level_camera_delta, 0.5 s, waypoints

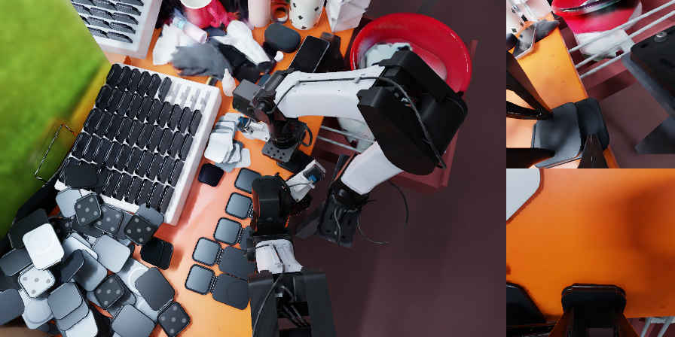R 84 747 265, 18 98 -10, 48 0 88, 37. L 111 754 219, 47 48 74, 71 28 -64, 0. Camera 770, 0 96 29, 100 0 0

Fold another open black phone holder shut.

R513511493495499495499 L508489498498499501500
